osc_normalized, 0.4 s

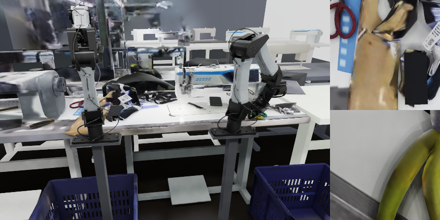R 144 -465 15, 33 22 -92, 59 -81 2, 36. L 270 346 303, 46 -3 -89, -2 -100 3, 92. Camera -914 86 510, 92 -8 -38, -9 -100 -1

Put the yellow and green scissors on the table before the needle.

[-0.001, -0.004, -0.002, -0.011, 0.003, 0.003, 0.32, 0.000, 0.000, 0.000, 0.000, 0.000, 0.000, -1.00]
